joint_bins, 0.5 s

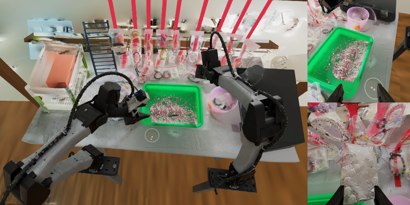R joints 22 110 87 -27 16 19, 491 -162 140, 67 -2 -74, -5 -100 -1, 43. L joints -28 51 42 -30 32 22, 200 105 209, 33 -78 -53, -92 -40 2, 51. Camera -125 49 871, 48 3 -87, 10 -99 2

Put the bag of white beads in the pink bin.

108 99 132 65 102 105 103 128 128 128 128 128 128 142
